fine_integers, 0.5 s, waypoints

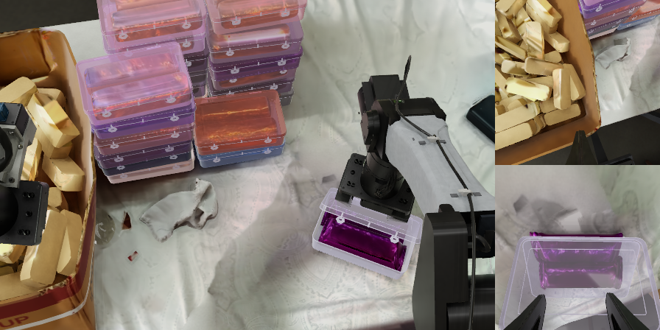R 300 -252 101, 6 -4 -100, -56 -83 0, 60. L 290 210 298, 43 -15 -89, -32 -95 0, 0. Camera -95 32 929, 52 -12 -84, -22 -98 0
30033,-25232,10142,29845,-9119,1106,6029,28971,21027,29759,29439,-4744,7016,0

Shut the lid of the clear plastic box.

26792,-23555,4948,29723,-9304,881,6038,28982,21032,29788,29442,-4737,7006,0
